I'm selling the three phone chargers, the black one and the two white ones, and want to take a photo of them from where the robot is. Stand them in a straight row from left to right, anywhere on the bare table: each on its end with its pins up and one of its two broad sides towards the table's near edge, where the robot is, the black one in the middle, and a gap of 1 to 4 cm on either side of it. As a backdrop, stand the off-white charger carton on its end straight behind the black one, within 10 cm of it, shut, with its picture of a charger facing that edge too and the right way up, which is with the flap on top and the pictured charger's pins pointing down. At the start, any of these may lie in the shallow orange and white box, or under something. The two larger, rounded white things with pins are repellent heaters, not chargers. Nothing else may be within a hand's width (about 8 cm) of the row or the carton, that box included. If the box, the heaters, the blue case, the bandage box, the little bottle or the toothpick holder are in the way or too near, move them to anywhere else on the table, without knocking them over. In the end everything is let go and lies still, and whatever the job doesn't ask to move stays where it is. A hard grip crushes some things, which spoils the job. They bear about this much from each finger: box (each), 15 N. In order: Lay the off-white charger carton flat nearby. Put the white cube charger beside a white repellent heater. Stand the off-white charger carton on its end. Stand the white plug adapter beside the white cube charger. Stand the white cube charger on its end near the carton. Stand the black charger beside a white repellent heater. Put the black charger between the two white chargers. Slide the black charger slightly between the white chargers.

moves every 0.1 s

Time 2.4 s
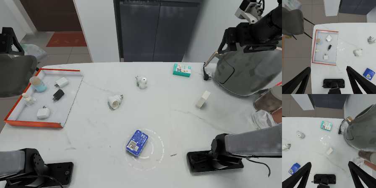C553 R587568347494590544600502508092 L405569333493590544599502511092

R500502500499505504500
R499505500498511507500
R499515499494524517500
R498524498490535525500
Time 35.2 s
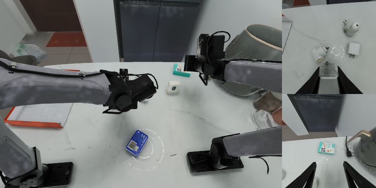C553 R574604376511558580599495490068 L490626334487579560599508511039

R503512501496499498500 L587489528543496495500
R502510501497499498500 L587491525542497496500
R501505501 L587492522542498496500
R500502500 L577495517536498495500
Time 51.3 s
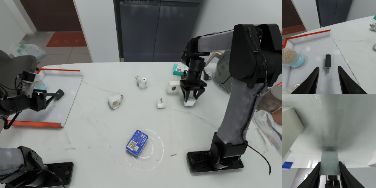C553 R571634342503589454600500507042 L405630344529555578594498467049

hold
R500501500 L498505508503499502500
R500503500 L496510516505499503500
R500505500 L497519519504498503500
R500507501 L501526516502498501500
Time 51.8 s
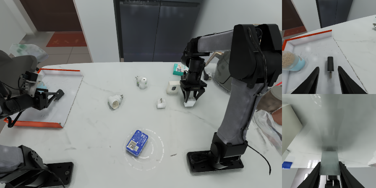C553 R571635341503588453600500507042 L404633348528554579594500466049

R500507502 L503525512501498500500
R499507503 L504524508500498500500
R499506505 L505521503499499499500
R499505506 L506519499498499498500
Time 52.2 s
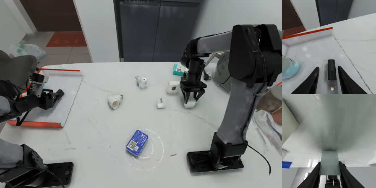C553 R571635340504588452600500507042 L405638352529553580594500466049

R499505507503500500500 L504515496498499498500
R499505507503500500500 L504513495497499499500
R499505507503500500500 L504511494497499499494
R499504507503500500500 L504511494497499499494
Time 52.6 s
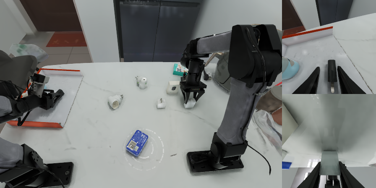C553 R571636340504588452600500507042 L405639352529553580594500466045

R499503506503500500515 L504511494498499498488
R499502505503500500515 L504511494498499498488
R500501503502500500525 L504510495498499498488
R500501502501500500516 L502506497498499499488
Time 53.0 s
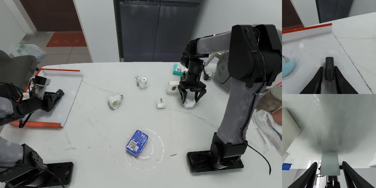C553 R571637341503589454600500507067 L406641351529555579594498467027

R500500501501500500508 L500501500500500500488
L500500500500500500488
L500500500500500500489
L500500500500500500494
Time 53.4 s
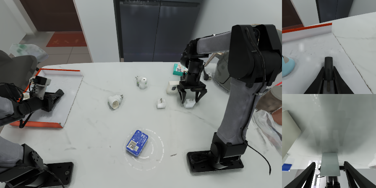C553 R571637342503589454600500507071 L406642351529555579594498467020

L500500500500500500494
L500500500500500500494
L500500500500500500504
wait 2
R500494499499500500521 L501496498499500499500
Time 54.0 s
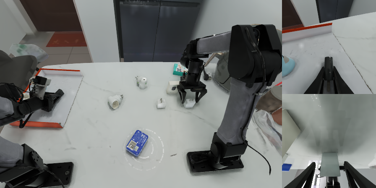C553 R571637342503589454600500507076 L406642351529555579594498467020

R501490497498500500521 L503491496497500498500
R501482498498500500511 L504483494496501500500
R500475499 L504476493496501501500
R505462496499503500500 L513474489493507510500
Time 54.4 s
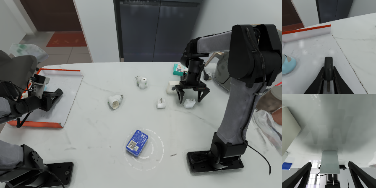C553 R571635342503588453600500507091 L407638349528557577594497467020

R511452493501507500500 L521478485490513519500
R527442477504516500500 L536479481486521529500
R540436466506523500500 L544481477484526535500
R551446455506528501494 L548482476482528539500
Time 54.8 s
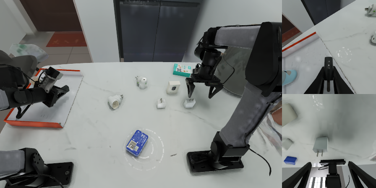C553 R580621337496592461600500491090 L420629347528569567582519446020

R554461448504529501494 L546483475482528541500
R549481448502528502488 L544484475483528543500
R544493452502526502488 L541483475485528544500
R528497464501517502488 L540484476487528544500
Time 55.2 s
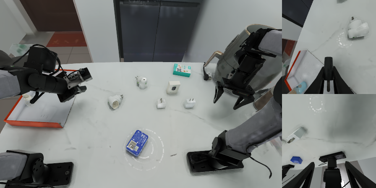C553 R597615319484593468590501457074 L441622343519584551547538420020

R516497477501510502494 L539487478487528544500
R506496490501503501500 L538495478486528545500
R501496495 L537498478487529545500
R500495497 L535501478488529546500
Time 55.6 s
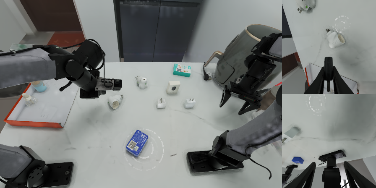C553 R600616315481593469588502452070 L462620338501592539501539408020

R500495497 L534502479488530546500
R500495497 L533504480488531547500
R500495497 L532504481487532548500
R500496497 L531506483489529544500
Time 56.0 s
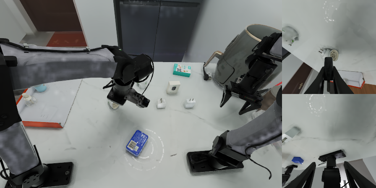C553 R600615315481593470588502452070 L484625335479591535458524412020

R499497497 L530507486490527540500
R499498498 L517508491494519529500
R498499498 L508508496497513520500
R498499498 L491508497498507514500
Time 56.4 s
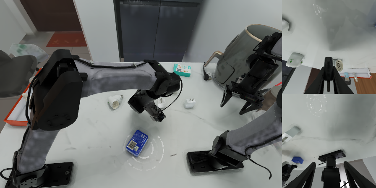C553 R600615315481594470588502453070 L498631332469588536439511421020

R499499498 L486510500499504512500
L485513500499503510500
L484520499498503510500
L483521498498503510500
